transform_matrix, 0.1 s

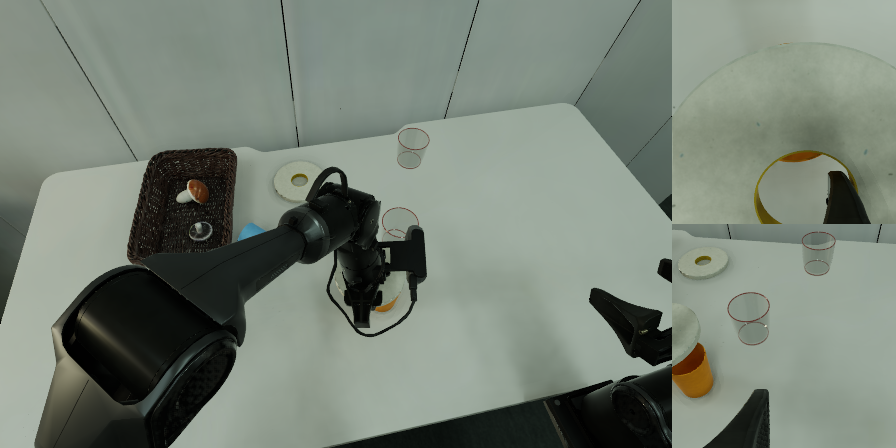R 113 -285 302, 86 14 -48, 15 -99 -2, 100. L 248 -15 127, -4 -18 -98, -96 28 -1, 44. Camera 1 96 711, 55 -13 -83, -22 -98 0
right matrix: 0.481 0.150 0.864 0.113 0.053 -0.988 0.142 -0.285 0.875 -0.023 -0.484 0.302; gripper: 0.100
left matrix: -0.281 -0.959 -0.039 0.248 -0.943 0.284 -0.176 -0.015 0.180 -0.013 -0.984 0.127; gripper: 0.044

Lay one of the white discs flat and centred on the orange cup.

left matrix: -0.349 -0.936 -0.051 0.246 -0.923 0.353 -0.156 -0.023 0.164 -0.008 -0.986 0.127; gripper: 0.031
